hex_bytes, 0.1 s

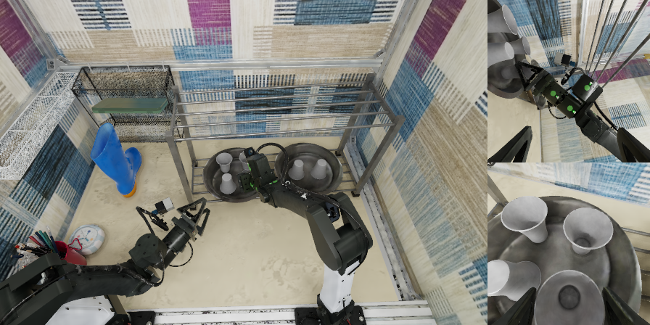R 11 776 566, -27 64 72, 93 0 36, 71. L -125 666 371, 59 -12 80, 3 -98 -17, 87. Camera 885, -1 78 63, 100 1 0

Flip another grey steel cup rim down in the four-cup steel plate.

80080080080080080060F80080080080080080010F
